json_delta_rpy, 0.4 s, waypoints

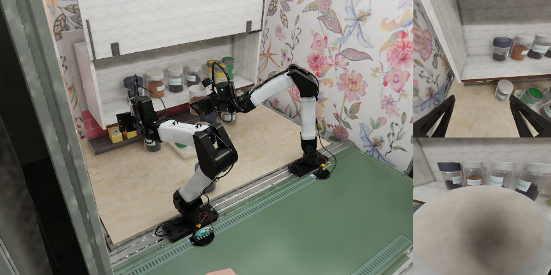R 413 9 224, 94 27 -22, 28 -96 3, 79. L 363 339 280, 97 -7 -23, -8 -100 -1, 91. Camera -668 694 866, 69 -47 -54, -56 -83 0

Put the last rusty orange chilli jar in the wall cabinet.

{"right": {"position": {"x": 4.0, "y": 53.8, "z": 42.1}, "rotation": {"roll": 2.6, "pitch": -1.7, "yaw": 7.2}, "grip": 0.65}, "left": {"position": {"x": -23.3, "y": 16.2, "z": -1.2}, "rotation": {"roll": -0.1, "pitch": 1.1, "yaw": -3.6}, "grip": 1.00}}
